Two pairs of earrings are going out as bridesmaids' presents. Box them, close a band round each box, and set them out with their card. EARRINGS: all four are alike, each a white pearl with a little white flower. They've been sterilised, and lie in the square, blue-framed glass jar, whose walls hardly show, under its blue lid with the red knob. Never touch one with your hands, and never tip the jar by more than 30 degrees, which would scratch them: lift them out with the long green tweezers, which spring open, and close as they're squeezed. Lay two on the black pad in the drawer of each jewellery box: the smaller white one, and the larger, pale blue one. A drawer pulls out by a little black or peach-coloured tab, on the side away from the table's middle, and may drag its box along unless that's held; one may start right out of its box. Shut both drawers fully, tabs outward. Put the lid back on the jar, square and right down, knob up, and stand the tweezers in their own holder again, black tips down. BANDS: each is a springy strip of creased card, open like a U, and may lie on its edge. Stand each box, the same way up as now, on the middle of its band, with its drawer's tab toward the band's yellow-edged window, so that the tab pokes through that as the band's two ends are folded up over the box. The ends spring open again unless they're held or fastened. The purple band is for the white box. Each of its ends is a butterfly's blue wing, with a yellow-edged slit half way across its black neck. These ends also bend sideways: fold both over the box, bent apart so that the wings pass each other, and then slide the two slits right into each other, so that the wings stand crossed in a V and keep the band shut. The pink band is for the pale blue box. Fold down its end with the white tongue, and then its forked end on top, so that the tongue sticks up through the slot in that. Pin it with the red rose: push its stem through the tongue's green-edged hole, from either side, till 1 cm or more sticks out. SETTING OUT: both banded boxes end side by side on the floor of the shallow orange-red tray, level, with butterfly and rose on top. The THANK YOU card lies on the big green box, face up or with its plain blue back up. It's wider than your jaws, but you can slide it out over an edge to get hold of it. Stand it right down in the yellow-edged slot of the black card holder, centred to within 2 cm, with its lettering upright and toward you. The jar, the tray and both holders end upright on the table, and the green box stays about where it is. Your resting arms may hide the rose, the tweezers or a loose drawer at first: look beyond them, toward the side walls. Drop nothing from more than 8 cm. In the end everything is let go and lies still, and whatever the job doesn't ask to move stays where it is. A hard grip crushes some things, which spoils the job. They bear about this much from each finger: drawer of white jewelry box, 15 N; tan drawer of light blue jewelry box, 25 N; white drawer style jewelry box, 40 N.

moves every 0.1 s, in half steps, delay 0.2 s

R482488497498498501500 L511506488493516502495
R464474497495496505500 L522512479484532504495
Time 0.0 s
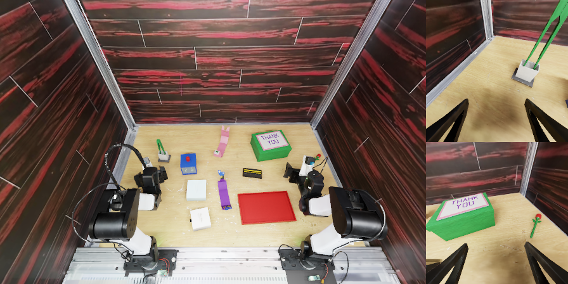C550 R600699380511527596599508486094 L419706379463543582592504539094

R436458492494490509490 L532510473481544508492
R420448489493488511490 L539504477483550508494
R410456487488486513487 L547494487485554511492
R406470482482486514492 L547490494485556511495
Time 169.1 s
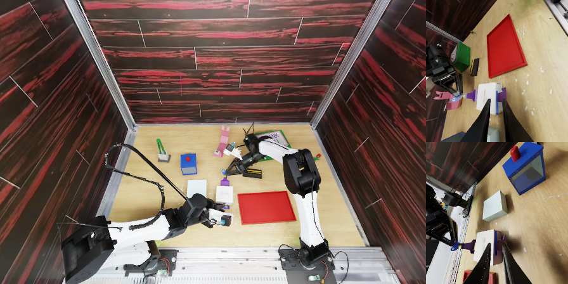C550 R513701369416544468504564576021 L509700328574554540494564424023

L497506503
L499506504
L499506502
R500496500 L499506502
R499494502 L499506502
R499494502 L499506502
R499496502 L499506502
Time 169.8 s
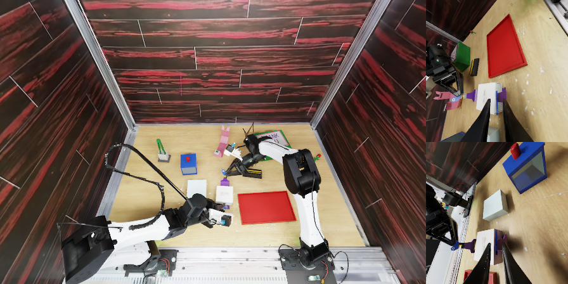C550 R513701368416544468504565576021 L509700328574554540494564424023

R499496502 L499506502
L497506503
L499506502
L499506502
L499506502
L497506503
L499506504
L499506502
L499506502
L499504502
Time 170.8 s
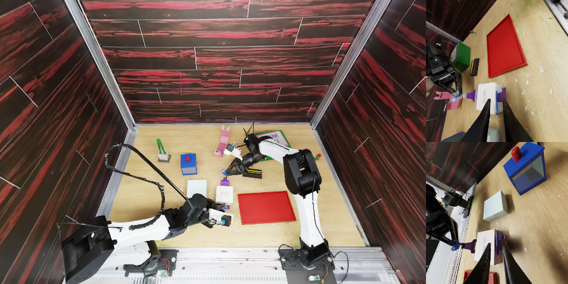C550 R513701369416544468504564577021 L509700328574554540494564424023

L499504504
L499504504
L499506504
L499504502
L499504502
L499504502
L499504502
L499504502
L499506502
L499504502
L499504502
hold
L499502504
L499502504
R500500500498500499495 L499502504500498500495
R500500500498500499495 L499500502500498500495
R500500500498500499495 L499500502500498500495
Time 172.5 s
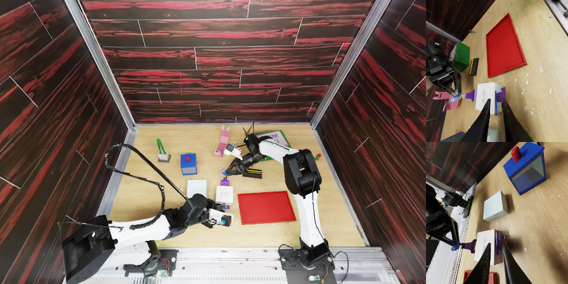C550 R513701369416544468504564577018 L509701328574554539494564424020

R500500500498500499495 L499502502500498500495
R500502500498500499495 L499502504500498500495
R500500500498500499495 L499502504500498500495
R500500500500500500495 L499502504499498502495
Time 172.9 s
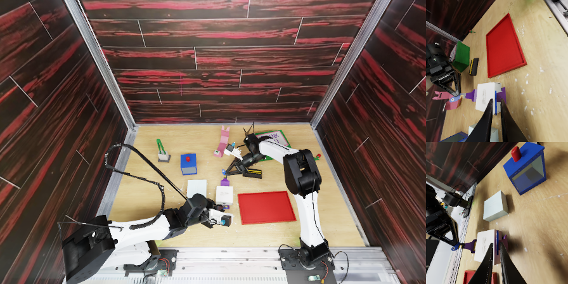C550 R513701368416544468504564576010 L509700328574554540494564424013

R499500502500500500495 L499502502499498502495
R499502502500500500495 L499502502500498500495
L499502502500498500495
hold
